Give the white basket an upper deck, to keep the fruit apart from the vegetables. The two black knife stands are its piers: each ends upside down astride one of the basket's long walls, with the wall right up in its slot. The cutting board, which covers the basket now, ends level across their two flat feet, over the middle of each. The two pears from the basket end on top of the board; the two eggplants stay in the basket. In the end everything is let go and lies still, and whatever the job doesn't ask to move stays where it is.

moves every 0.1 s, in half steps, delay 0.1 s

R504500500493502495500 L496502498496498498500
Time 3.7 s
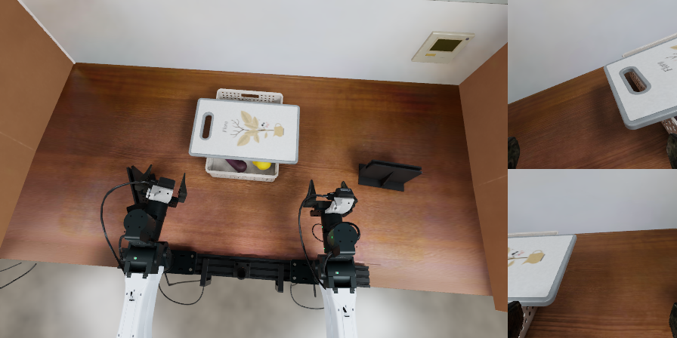C570 R554691310501512599600510498093 L436689317513509599593533484093

R508500501489504489500 L492504497490496497500
R520496504473506472494 L479502488479490494490
R533476505466510459494 L466490479473484490490
R545458512456508442491 L452470462466474483483
R554454517451506432493 L447464451460468476487
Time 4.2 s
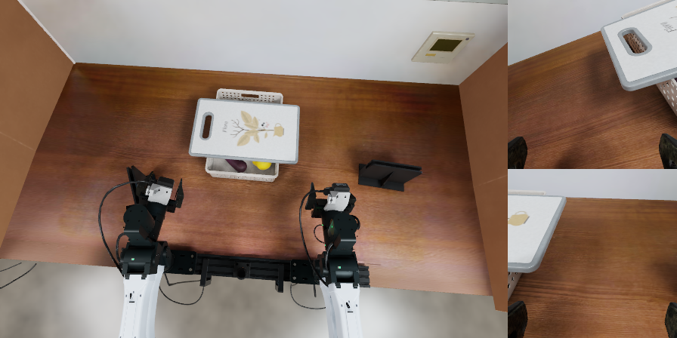C570 R556697310506538592600493496084 L430698313505535594595527485077

R559458525445500425490 L448466437457460470482
R561460528443494423493 L451466428457454468488
R563460532441486425491 L458466422461450470490
R566460536439480427494 L460466421463446471495
R564460540437474432491 L467468431470448477500
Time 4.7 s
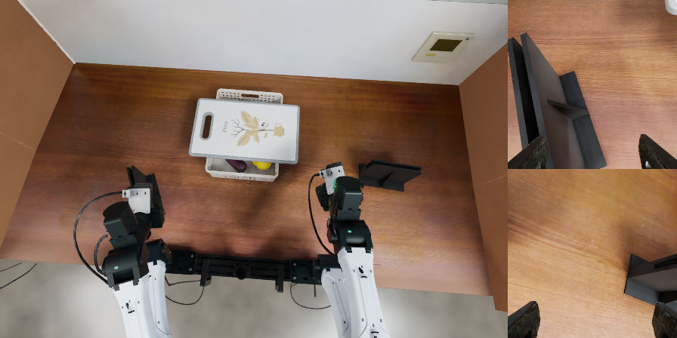C570 R566698312525573563587454519069 L420700294488572568599506512055

R562462544435470434493 L470468441476452482500
R563464546434464440490 L476470460485462489500
R565466550432462442494 L480470476493472495500
R565470552431458448495 L487472491500484500500
R565474554429454450500 L490474499504490502500
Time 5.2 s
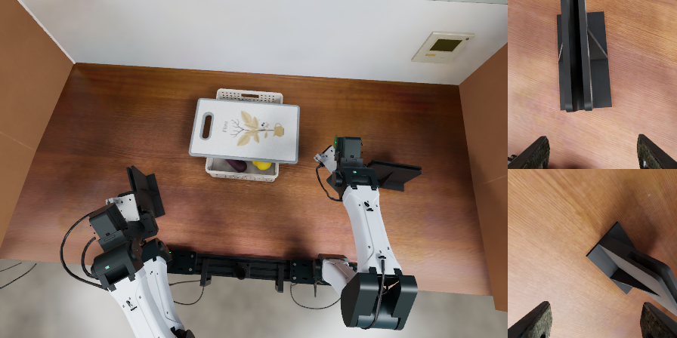C570 R575699318542587525560453565056 L417699284482584551594500533055

R565476554426452457500 L492474503506494503500
R565478554424450461500 L494476503506496503500
R563480552431452466500 L494476505506496503500
R559482551437454470500 L494476505506496503500
R546482540454464478500 L496480502504498502500
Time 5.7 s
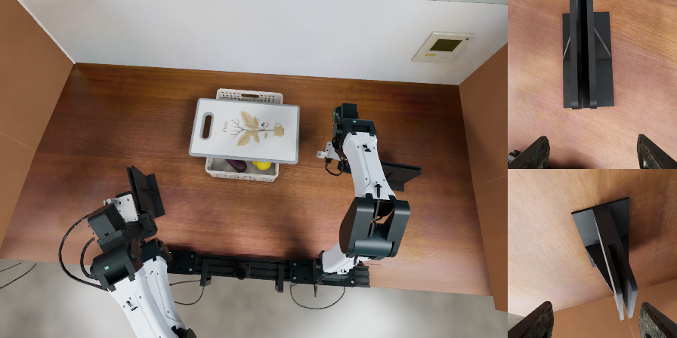C570 R585700326556582493529489595055 L417697284480583552593500536055

R537482533466474483500 L498488502
R526478522483484488500 L500496502
R520478518495490490500
R515482515499496492500
R513482515501498494500
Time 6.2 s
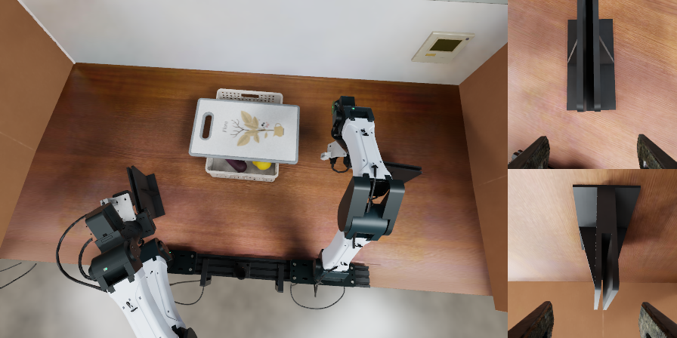C570 R588700328561578487517503598055 L416696284479583552593500537055

R513482515503498494500
R511484513504498496500
R509488509
R507492507
R502496504
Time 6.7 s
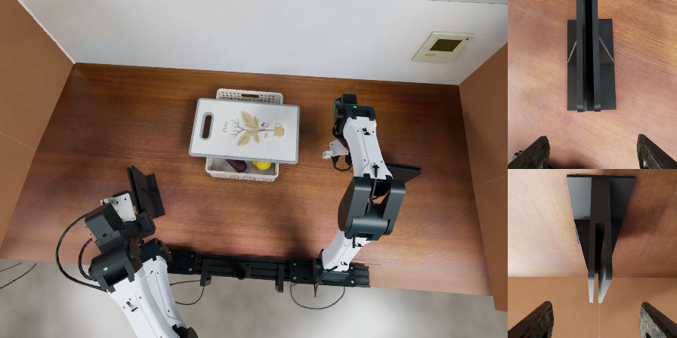C570 R590698330563577489516501599055 L416696284480583552593500536055

R500500502
hold
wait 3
R508512499 L495512507502498500500
R516522498502502500500 L489522513
R531542493 L484548526
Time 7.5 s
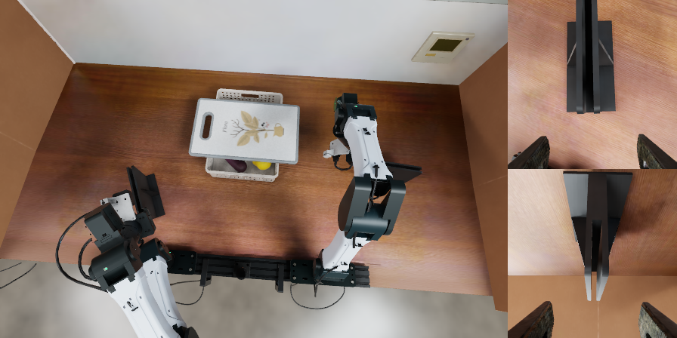C570 R591698331563577491517498599055 L415695286478581555593500537055

R540560482496502502500 L483574530498502498500
R546572474490500503500 L485588534494502497500
R544574472488498503500 L489590533493502495500
R534568473486498503500 L492580525491500495500
R524558474486496503500 L497570514491498495500
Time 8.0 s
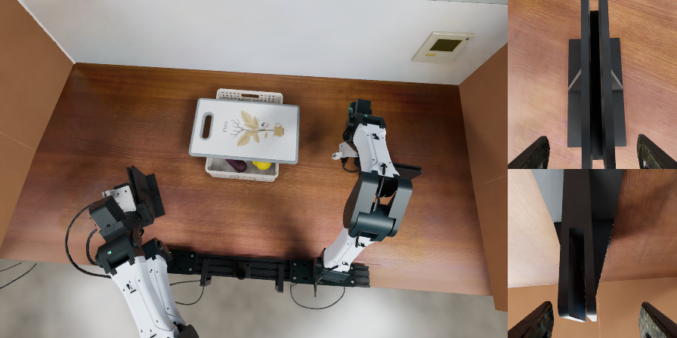C570 R601708331564577491519496598055 L410707295479580556593500535055

R510538477490496503500 L500548504494498497500
R500526480490496503500 L502534496494496497500
R494518482492498503500 L501524494494496499500
R495516484494500503500 L501522494496496498500
R495516484 L501522494
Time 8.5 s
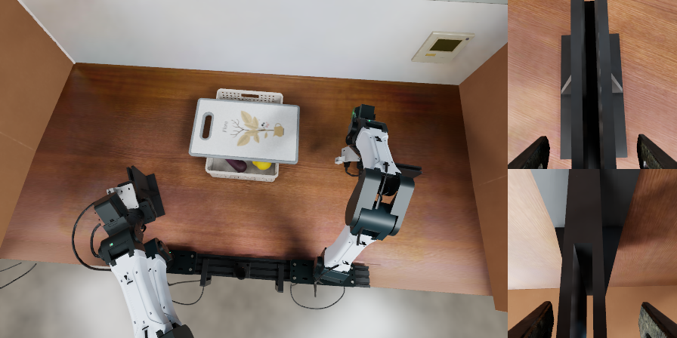C570 R603711330564577490518498598055 L411710296480581555594499535055

R495516484 L499520494
R495514486 L499516494
R497508492 L500508496
R498504498 L500504498
hold
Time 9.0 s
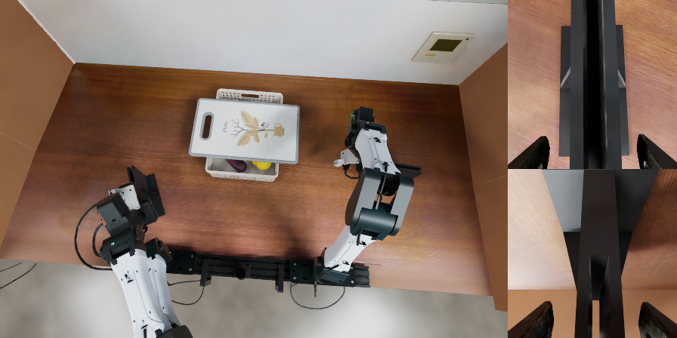C570 R603713328563577488518501598055 L411713295480582554593499537055

hold
hold
R500502500500500502460 L500500500500500500460
R498502500500500502460 L500500500500500500460
R500502500500500502467 L500500500500500500466
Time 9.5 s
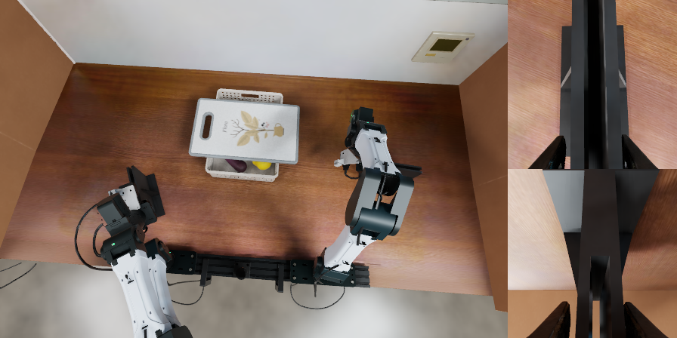C570 R602713328563577488518501598021 L411713295480582554593499537021

R500500500500500500480 L500500500500500500480
R500500500500500500481 L502500500500500500480
R500502498500500500481 L502500500500500500480
R500486498 L500486500
R500470498 L500472500
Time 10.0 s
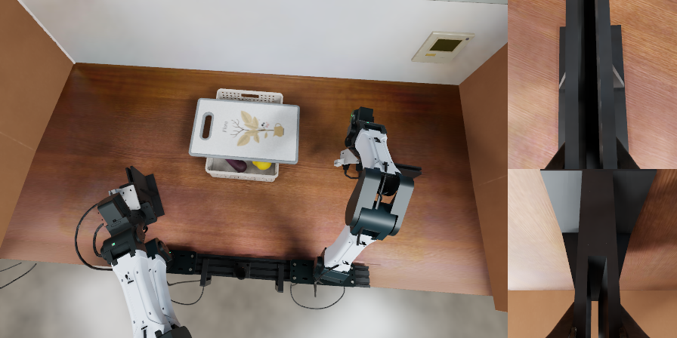C570 R602713328563577488518501598021 L411713295479582554593500537021

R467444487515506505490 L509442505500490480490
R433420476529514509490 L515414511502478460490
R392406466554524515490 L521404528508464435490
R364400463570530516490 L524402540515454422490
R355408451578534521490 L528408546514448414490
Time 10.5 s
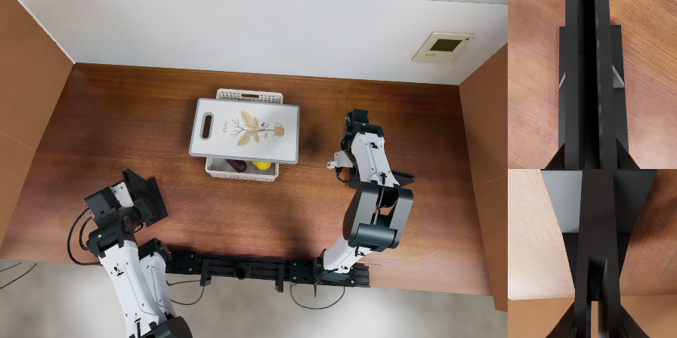C570 R587704321554584494525491597021 L413705294494590544582479553021

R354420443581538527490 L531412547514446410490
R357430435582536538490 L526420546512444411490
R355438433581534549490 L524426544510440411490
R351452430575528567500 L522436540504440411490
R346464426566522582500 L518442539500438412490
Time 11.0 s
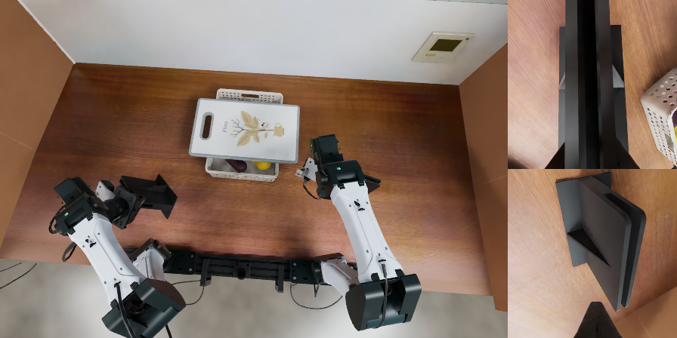C570 R557691307534588532542455579000 L418697297528586542532450581021

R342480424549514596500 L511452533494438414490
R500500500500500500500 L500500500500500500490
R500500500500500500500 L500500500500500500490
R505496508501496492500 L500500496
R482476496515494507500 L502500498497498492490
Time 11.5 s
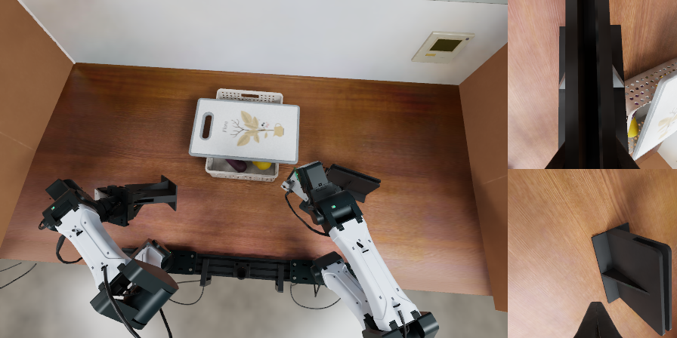C570 R545692301517589542551455573000 L419696297536583543509451587021

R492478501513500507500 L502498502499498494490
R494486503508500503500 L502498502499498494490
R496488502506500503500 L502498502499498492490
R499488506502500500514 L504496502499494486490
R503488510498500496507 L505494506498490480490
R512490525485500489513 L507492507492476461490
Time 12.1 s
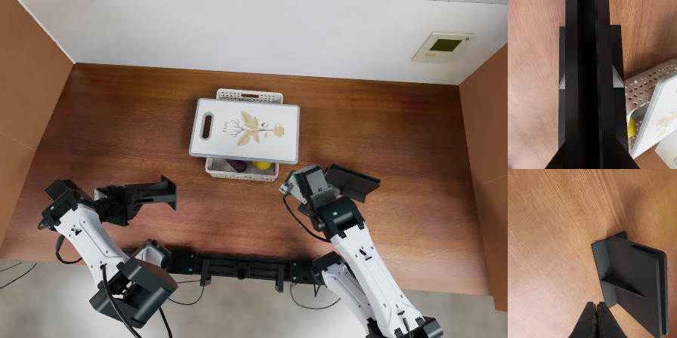C570 R545691301516589544551455573010 L419696298538581544506451587021

R522488540474498482508 L509488511487464443490
R534486561462494477525 L507492511477450428490
R541490572452488476520 L505496512471444422490
R546494584448484483528 L503500512467442423490
R549500590447480489519 L503502512467442423490
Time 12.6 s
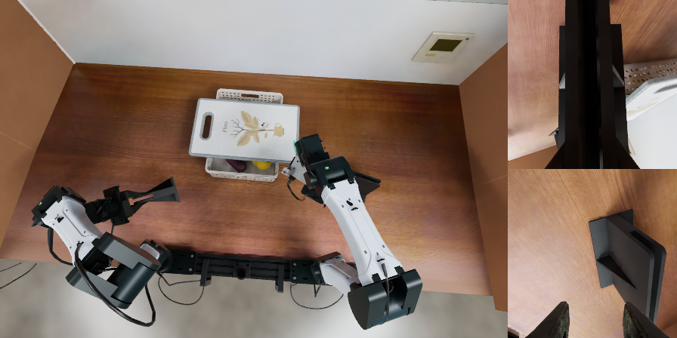C570 R552693311530594513547473584046 L420697298558569543464475590021

R548502582453478496509 L505506512474452434490
R543506576460476502500 L505510514483462447490
R531502555472480505500 L503510516495474466490
R520500542482482506500 L500512516502480480490
R508494525490488505500 L498504516505486487490
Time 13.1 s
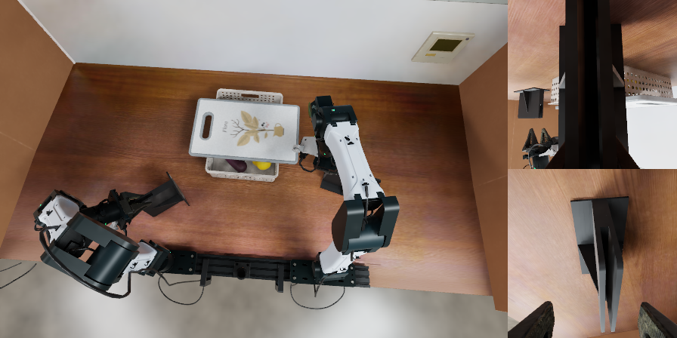C570 R561695324532594490539496592054 L421702298567558546443501582021

R503492516496492504500 L497502510503490492490
R503494510498494504500 L499500506501492494490
R503494508 L498498504502494496490
R503494508 L498498504500494496490
R503494508 L498498504500494496490
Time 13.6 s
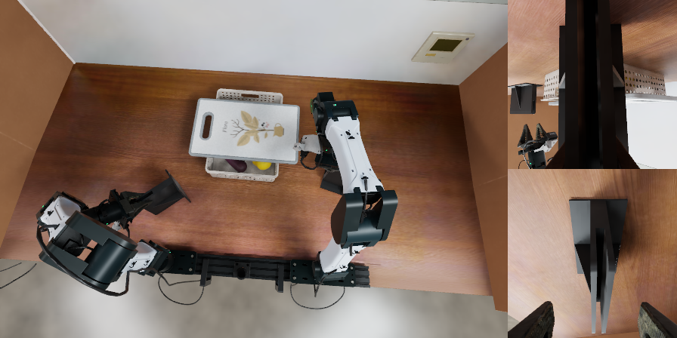C570 R561695325531594489536498593054 L421702299567557548441501581021

R503496506 L498498504
hold
hold
hold
hold
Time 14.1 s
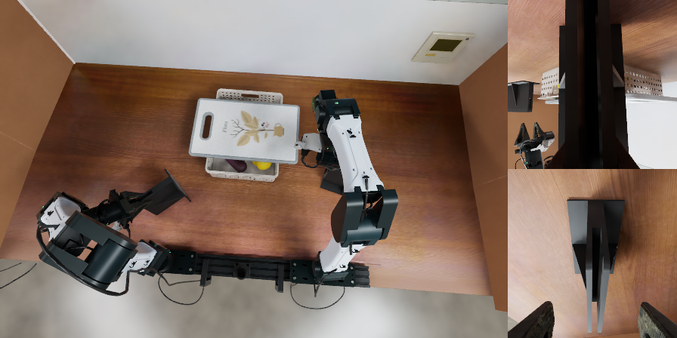C570 R561695326531595489535499594054 L421702299567556549439503579021

hold
R506512499
R512524499498502498500
R521548492496502496500
R529572485494502497500
R530584475490500497500
R530584473490500497500
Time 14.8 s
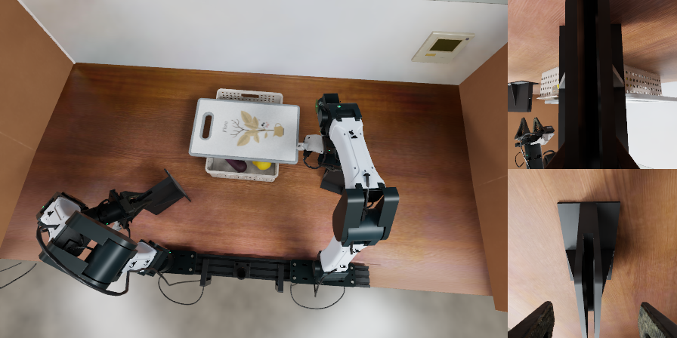C570 R565703326530595490538498593054 L421702299567556549439503579021

R524572476492498497500
R520560476492498497500
R512538479494498497500
R508524481494498497500
R505516485496498496500
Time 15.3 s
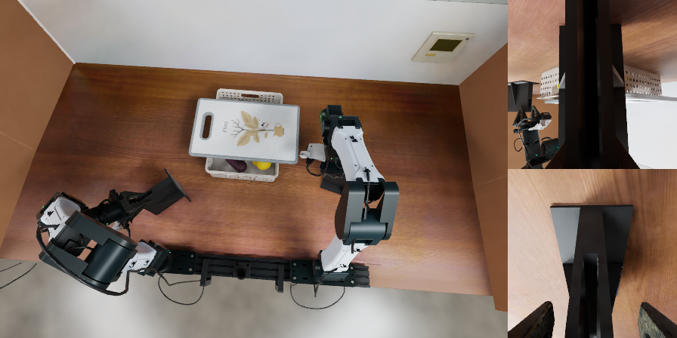C570 R568712325530595488537500593054 L421702299567556549439503579021

R505514485496498496500
R505512485496500496500
R505512485496500496500
R505508489
R503504494
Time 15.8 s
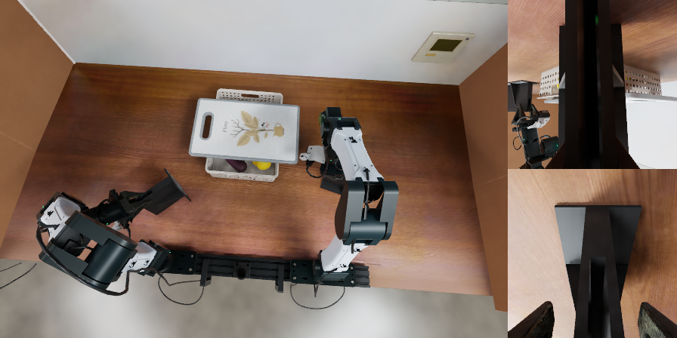C570 R568713323530594487537501593054 L421702299567556549439503579021

hold
hold
hold
hold
hold
R500498500500500500460
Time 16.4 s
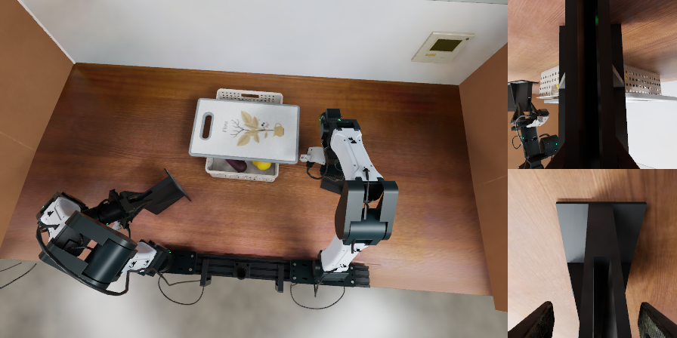C570 R568713323531594486537501593054 L421702299567556550439503579021

R500498500500500500460
R500498500500500500467
R498500500500500500481
R498500500500500500481
R498498500500500500481
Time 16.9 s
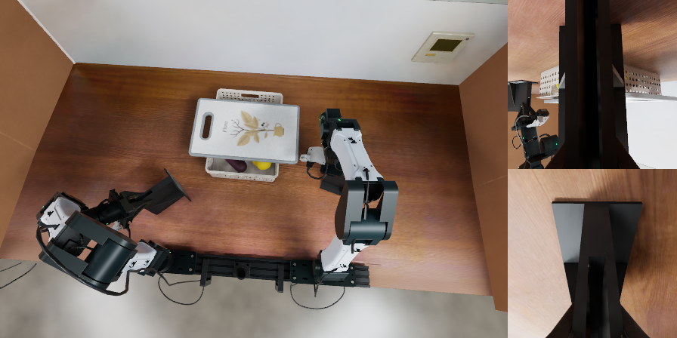C570 R568713323531594486537502593021 L421702299567556550439503579021

R498484500
R500470500
R470444485505502506490
R443422471509504509490
R404408461526508518490
R377406451538512524490
R360416439546518540490
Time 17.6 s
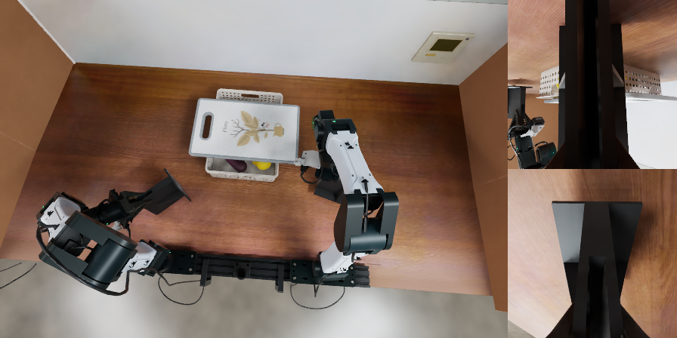C570 R556703315525596490536500593021 L421702299567556550439503579021

R353432430545522552490
R347438436551524568490
R342438445554524581490
R342446445547520596490
R344456442538512603490
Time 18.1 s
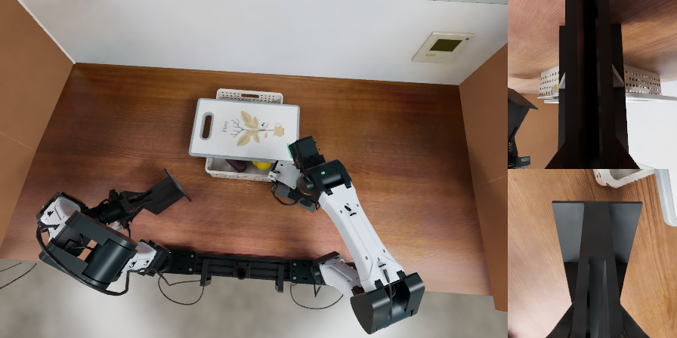C570 R527691304485595529546481586021 L421702299567556550439503579021

R354476441526500602490
R362490439518490601490
R380508437510482589490
R395518434506476580490
R420526435500476566490
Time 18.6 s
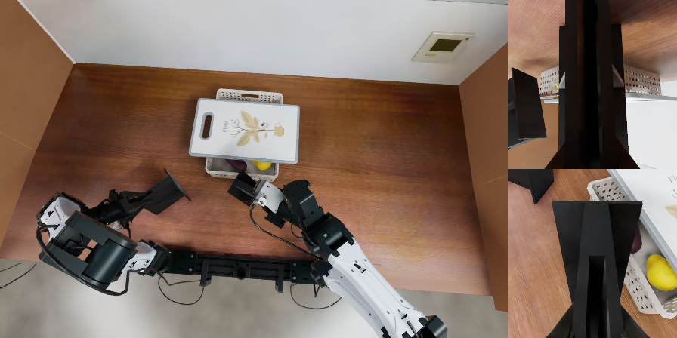C570 R500692296433558546550489586021 L421702299567556550439503579021

R438528438499476556490
R459526452498480540490
R474522462497484528490
R482514478498490516490
R486514483497492510490
